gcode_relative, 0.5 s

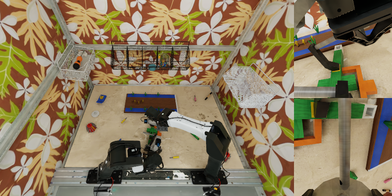R 300 -48 110, 46 -18 -87, 88 -5 47, 60. L 212 12 68, 98 -15 -12, -18 -95 -24, 11. Camera -109 64 874, 63 0 -78, 0 -100 1

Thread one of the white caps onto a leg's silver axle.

T1 G91 G1 X0.2 Y0.0 Z0.8 A0.0 B0.0 C0.0 S55.8
T2 G91 G1 X0.4 Y-0.1 Z0.0 A0.0 B0.2 C0.1 S7.0
